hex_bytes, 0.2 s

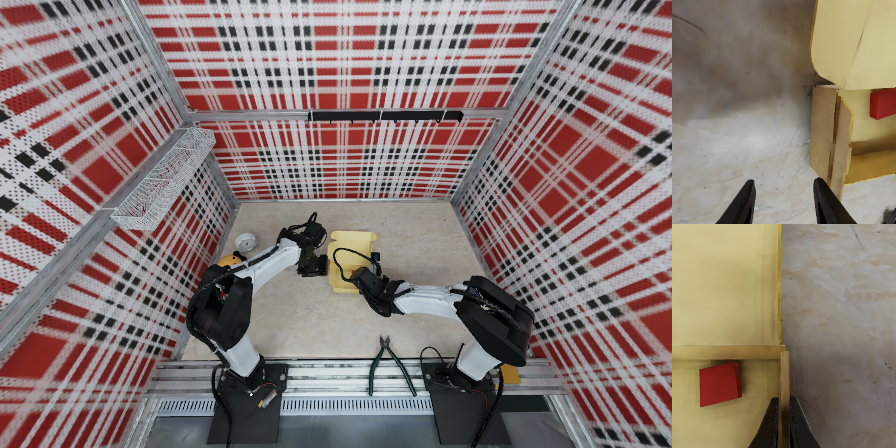R 132 759 360, 4 70 71, 100 -1 -5, 10. L -63 722 360, 24 97 10, 97 -24 -7, 43. Camera 799, 0 77 64, 100 1 0

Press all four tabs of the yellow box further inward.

800800800800800800E8E8088AA7F486780980D898
